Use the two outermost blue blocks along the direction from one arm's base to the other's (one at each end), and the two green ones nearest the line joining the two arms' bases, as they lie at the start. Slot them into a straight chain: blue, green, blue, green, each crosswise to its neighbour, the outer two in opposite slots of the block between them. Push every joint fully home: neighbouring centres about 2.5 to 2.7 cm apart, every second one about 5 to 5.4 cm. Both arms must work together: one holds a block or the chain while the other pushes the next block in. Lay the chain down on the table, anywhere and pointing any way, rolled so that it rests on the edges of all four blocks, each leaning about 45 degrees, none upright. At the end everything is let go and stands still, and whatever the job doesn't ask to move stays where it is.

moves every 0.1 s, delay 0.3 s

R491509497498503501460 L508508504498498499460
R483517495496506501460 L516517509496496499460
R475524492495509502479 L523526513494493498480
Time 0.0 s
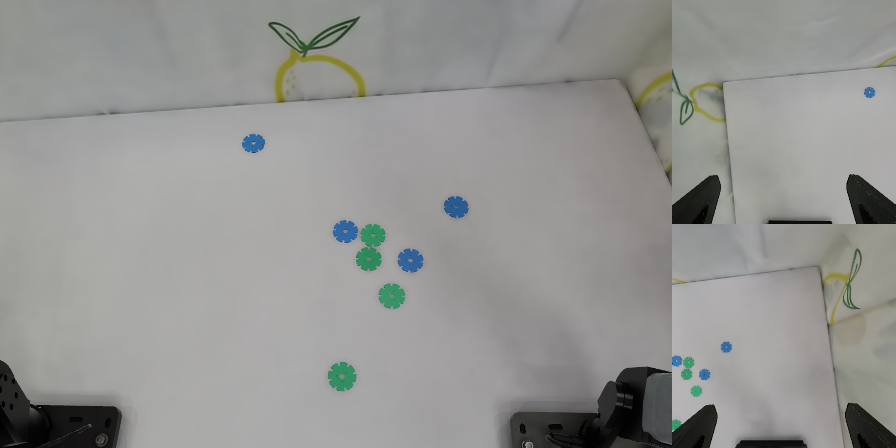C563 R585584338499589546600504495092 L407582344502589546600499498093

R474524490496513502500 L525530516493491498500
R475524488497515502500 L524531516493489498500
R475524488496516502500 L524531516493488498500
R475525489496517502500 L524531516493488498500
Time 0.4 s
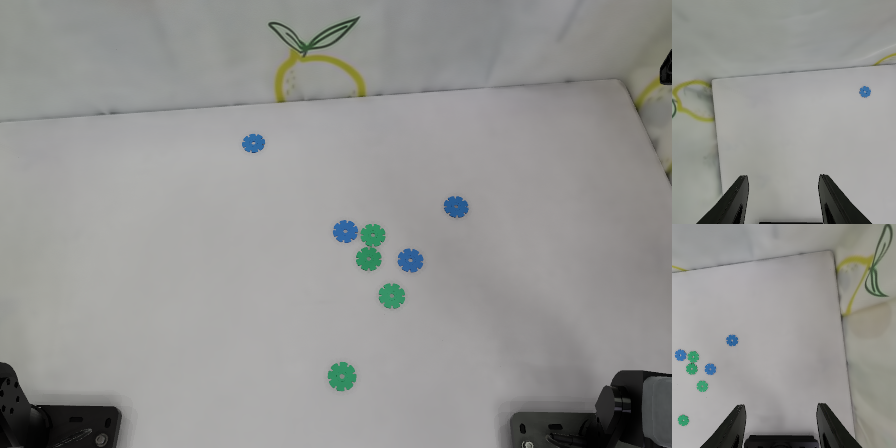C563 R578591336498592540600505494051 L413587346503590543600497499052

R475526490496518502500 L525532516493488498500
R485516493499515502500 L517522511496490499500
R486515494499515502500 L517522511496491499500
R481518493499515502500 L520523513496491499500
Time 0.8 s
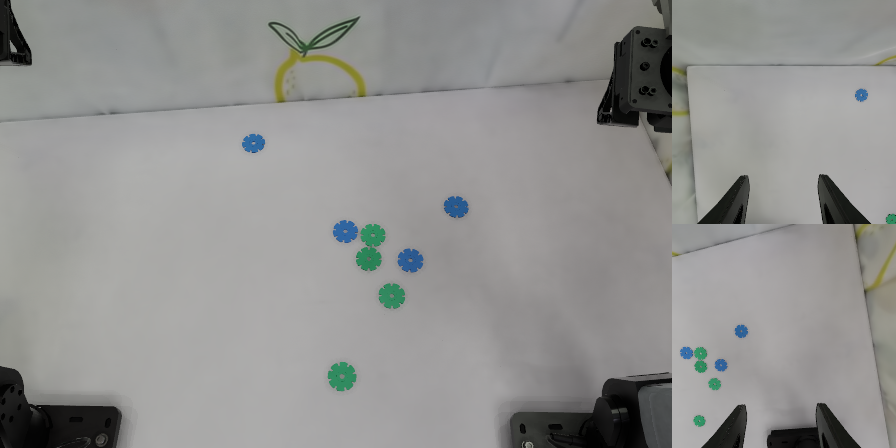C563 R567601333500594533598506484050 L422597351502594535600495508051

R474525490496515502500 L526531516494490499500
R484517494498513501500 L518524511494492499500
R484519495497514501500 L518523511495492499500
R480523495497514501500 L521523514496491499500
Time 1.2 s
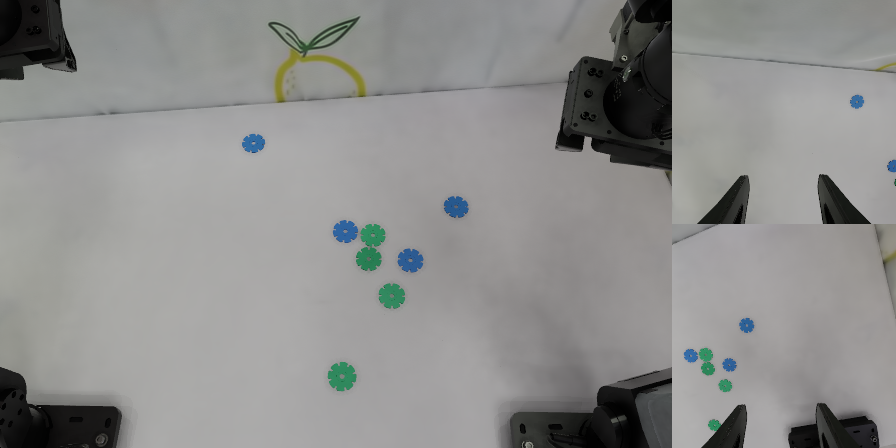C563 R560608330502596528596506473050 L429605355501595531599494516051

R473530492495515502500 L528528517495491499500
R483521495496513501500 L520519514497493499500
R483521494496513501500 L521514517499492498500
R478524494496513502500 L524513520500492498500
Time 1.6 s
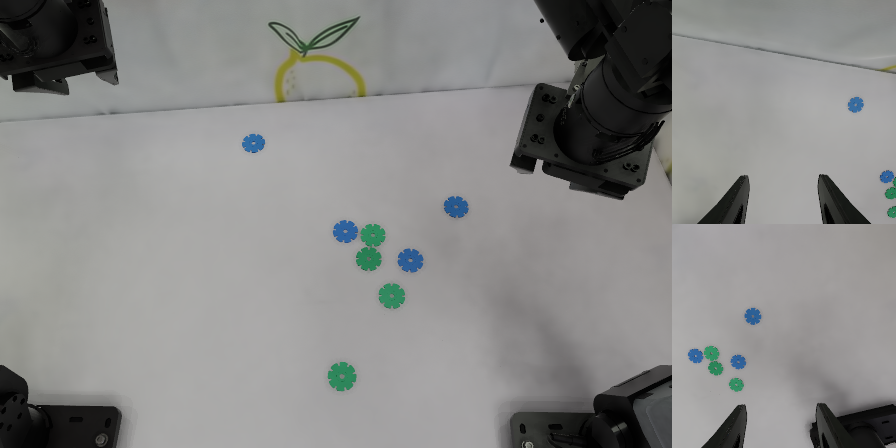C563 R552615327503597524593506463050 L435614358500597522597495524051

R472530491495514502500 L531521523498492497500
R482522493496512501500 L523516516498494498500
R481521492495512502500 L523516516498493498500
R477524492495513503500 L528515519499492496500
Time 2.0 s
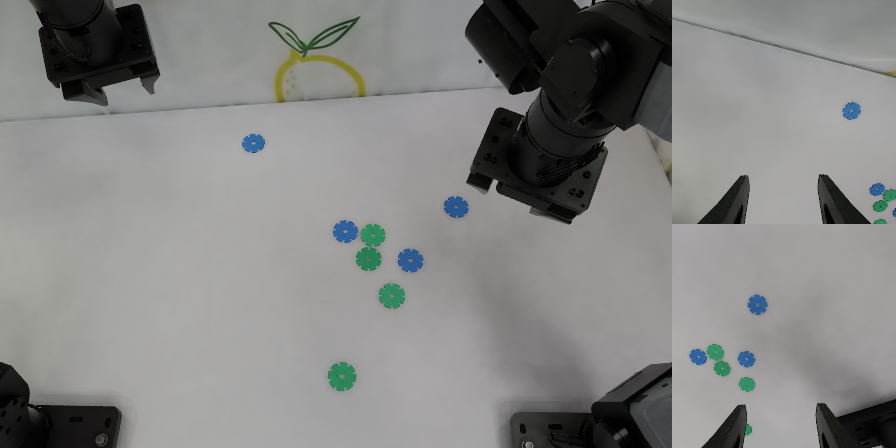C563 R545622325504598519589505454050 L442622361499599516595496531051

R470531489493513503500 L534522521497492496500
R480523490494511502500 L526518514497494497500
R479522490495511502500 L526518514497493496500
R476524490495512502500 L529517517497493495500
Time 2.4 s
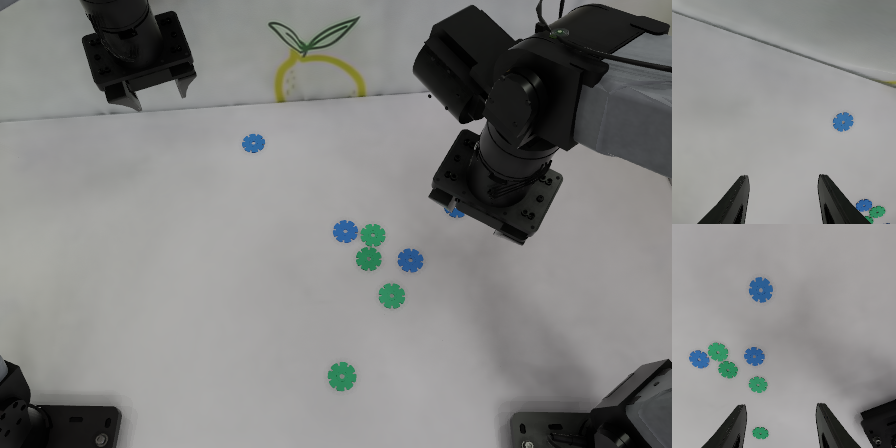C563 R538630323504599514583504445050 L448629366498599512593498538051

R471530488493513502500 L534523519495492495500
R481523489494511502500 L527519511496494496500
R484521490495509502500 L524519506496495497500
R485520490497508502500 L523515506498496497500
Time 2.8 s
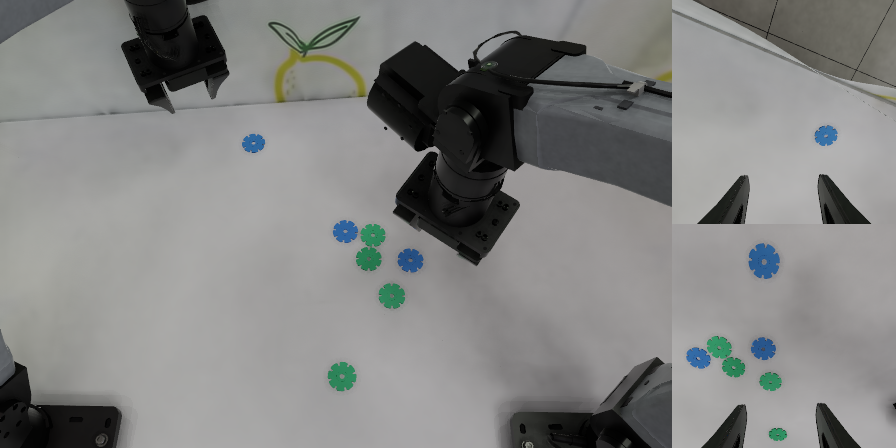C563 R531636321503600509579503439050 L454635370499600509590497544051

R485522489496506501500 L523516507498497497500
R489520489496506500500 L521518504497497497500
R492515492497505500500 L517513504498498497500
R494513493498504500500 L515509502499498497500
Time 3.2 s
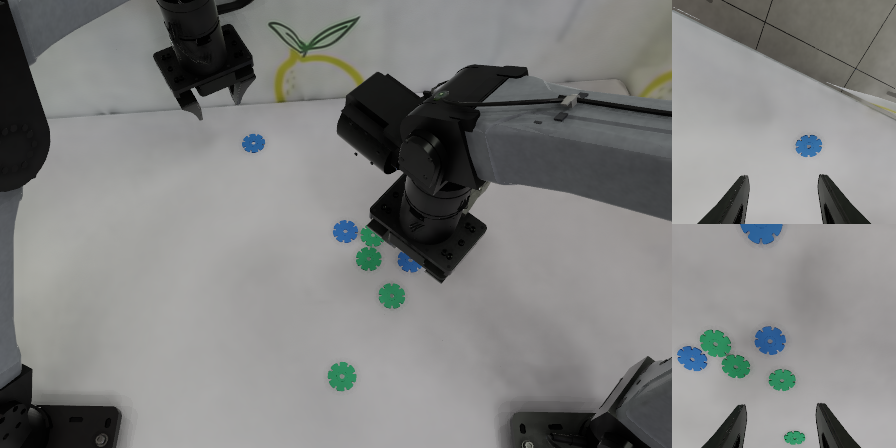C563 R524645318501600504573502431050 L461643373500600504587498549051

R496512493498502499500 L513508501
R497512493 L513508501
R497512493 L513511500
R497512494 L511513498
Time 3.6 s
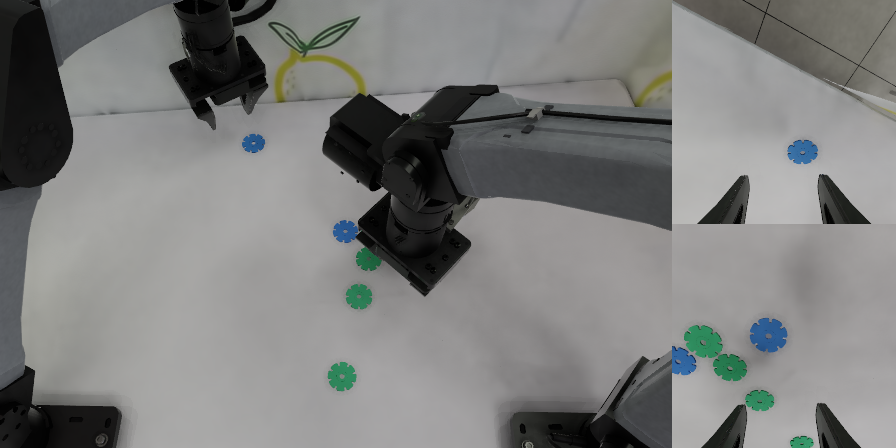C563 R521648317501600503570501429050 L464647373500600501586500552051

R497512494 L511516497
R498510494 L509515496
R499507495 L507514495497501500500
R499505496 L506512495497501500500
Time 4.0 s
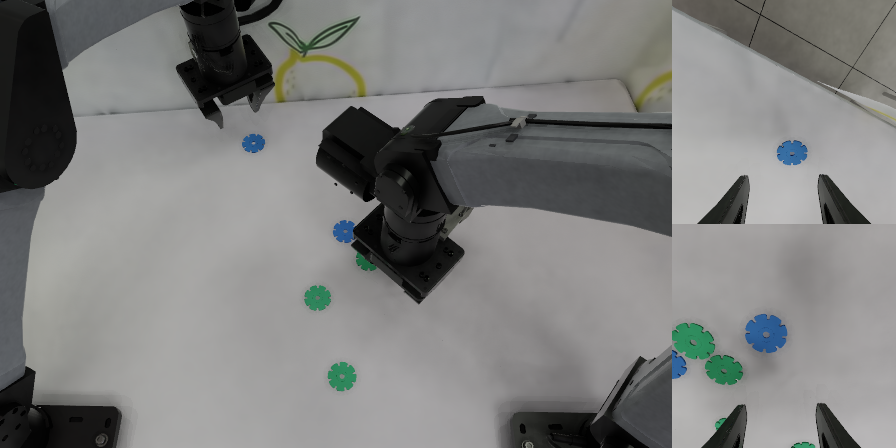C563 R520651316501600502570500428050 L466648374502600503585497552051

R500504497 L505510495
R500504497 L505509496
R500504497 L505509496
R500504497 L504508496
